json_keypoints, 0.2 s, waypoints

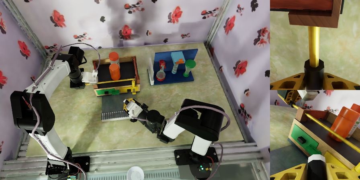R 249 6 124, 76 65 -6, 62 -68 40, 19. L 378 252 124, 20 10 -98, -98 -6 -20, 18. Camera -117 -19 841, 52 -2 -85, -7 -100 -2
{"right": {"points": [158.8, -72.6, 131.3, 237.5, 18.8, 116.0, 261.5, -7.5, 131.6]}, "left": {"points": [354.5, 239.8, 240.7, 359.7, 250.5, 119.8, 396.6, 252.8, 127.5]}}

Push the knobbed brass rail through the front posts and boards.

{"right": {"points": [158.9, -72.4, 131.3, 241.4, 14.8, 118.4, 257.9, -3.3, 129.2]}, "left": {"points": [359.7, 226.6, 225.5, 370.1, 236.9, 106.0, 389.8, 237.8, 109.5]}}
